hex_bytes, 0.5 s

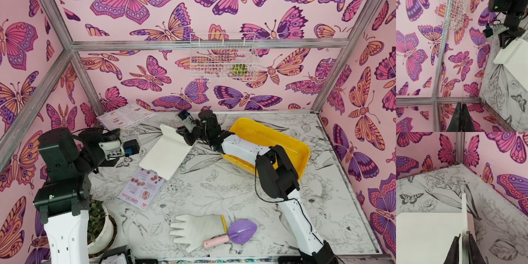R -83 785 629, -80 40 46, 49 -2 87, 8. L -228 504 397, 29 31 91, 22 90 -38, 0. Camera 911, 0 79 62, 100 0 0

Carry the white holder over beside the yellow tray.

8696936576307B373AFFF800800800800800800FFF
